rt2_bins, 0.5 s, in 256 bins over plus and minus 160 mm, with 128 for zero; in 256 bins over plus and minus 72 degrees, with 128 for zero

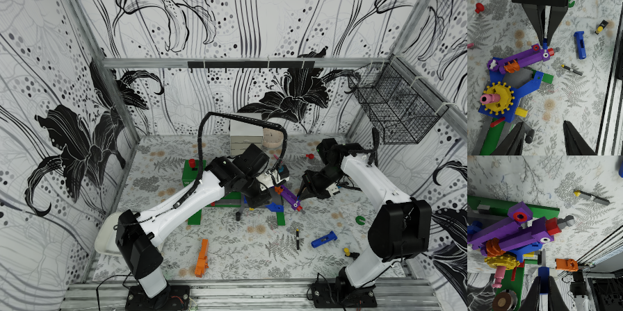R 283 -189 167, -8 48 -87, -99 -14 1, 11. L 243 -47 240, 16 -54 -83, -96 -28 0, 40. Camera -125 60 884, 64 -1 -77, -1 -100 0

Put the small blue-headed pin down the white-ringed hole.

0 127 129 122 125 127 128 255 128 128 128 128 128 128 152
